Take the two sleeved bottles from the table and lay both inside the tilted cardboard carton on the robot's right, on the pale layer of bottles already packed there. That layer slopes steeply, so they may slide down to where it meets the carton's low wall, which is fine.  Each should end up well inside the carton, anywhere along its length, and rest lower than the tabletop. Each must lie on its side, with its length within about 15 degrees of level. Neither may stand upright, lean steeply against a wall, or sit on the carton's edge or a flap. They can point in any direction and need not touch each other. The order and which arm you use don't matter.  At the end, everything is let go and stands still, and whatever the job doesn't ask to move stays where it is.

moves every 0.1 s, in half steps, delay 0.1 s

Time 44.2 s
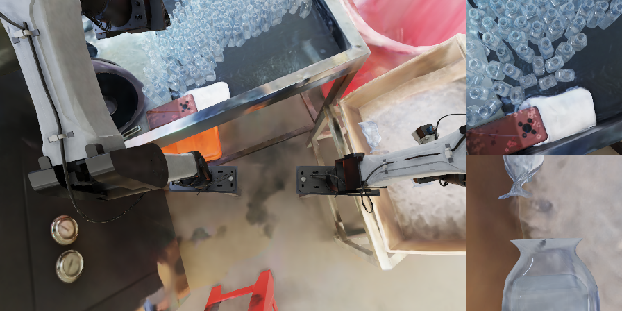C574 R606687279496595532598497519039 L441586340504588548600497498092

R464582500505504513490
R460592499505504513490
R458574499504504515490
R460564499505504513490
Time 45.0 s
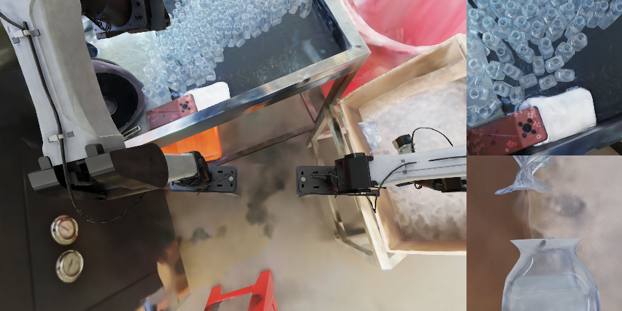C574 R603706279494594532598500519039 L441586340504588548600497498092

R480532500503504506490
R478530499503504506490
R478528499505504507490
R476528499505504507490
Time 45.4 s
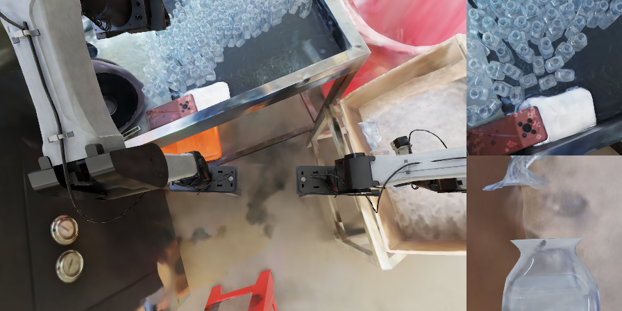C574 R604710279494594532598499519038 L441586340504588548600497498092

R478528499505504507490
R476524501505504509490
R476518501505504507490
R478512501505504507490
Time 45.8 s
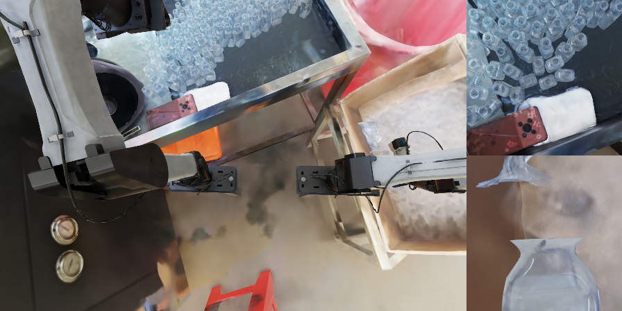C574 R604712279494594532598499519038 L441586340504588548600497498092

R476510501505504507490
R474510501505504509490
R474512501505504509490
R476508501503502506490
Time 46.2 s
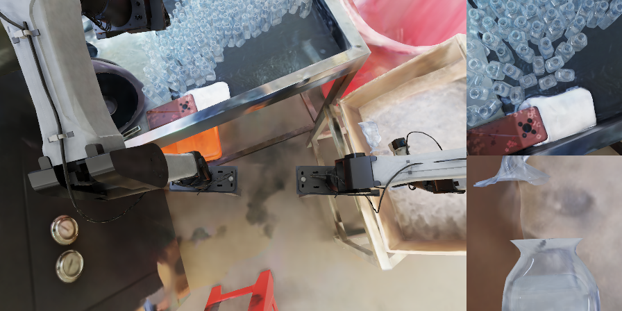C574 R603713279494594533598500519038 L441586340504588548600497498092

R484504502
R488502501
R488502501
R490502499
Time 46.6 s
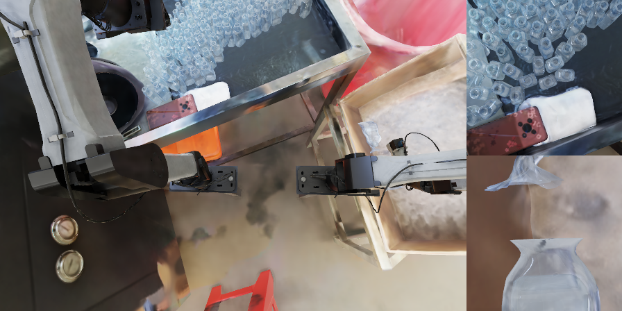C574 R601713279493594534598501518038 L441586340504588548600497498092

R494500499
hold
hold
hold
R500500500500500500519
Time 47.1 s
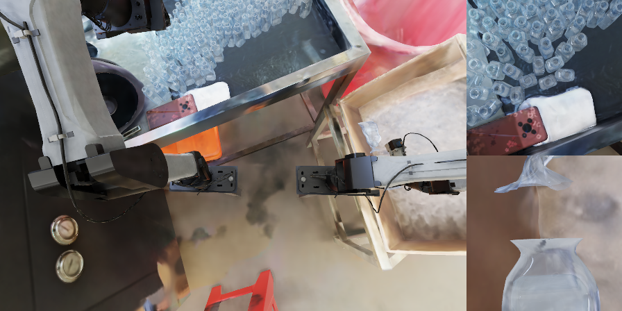C574 R601714279492594534598502518038 L441586340504588548600497498092

R502500500500500500519
R502500500500500500512
hold
hold
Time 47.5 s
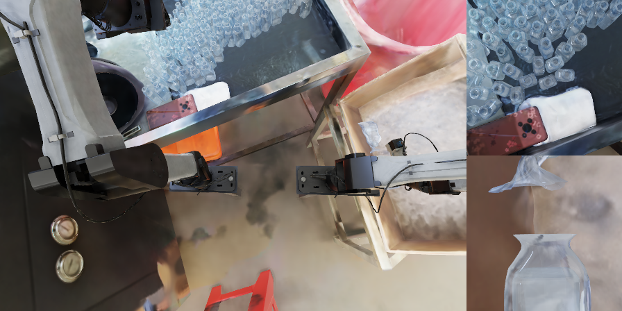C574 R601714279493594535598501518055 L441586340504588548600497498092

hold
R500452500
R500402500
R507362505
R527352509500500486500
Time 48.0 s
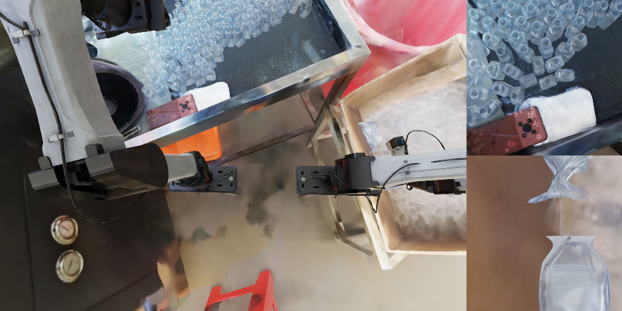C574 R598702279487593535598507518055 L441586340504588548600497498092

R524354519500500486500
R511358527499502490500
R504360535499502492500
R508360537499504492500
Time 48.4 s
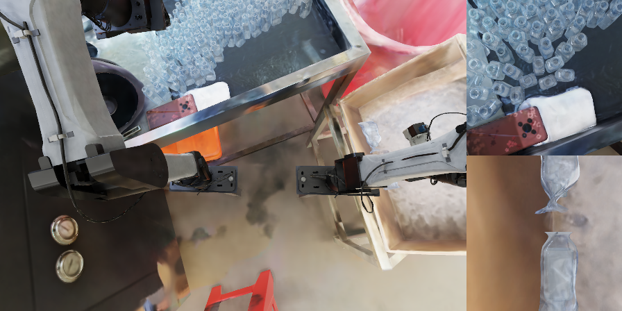C574 R596675283487593534598507519055 L441586340504588548600497498092

R518356538499504488500
R526352539502506486500
R527398529502506486500
R528446519502506486500
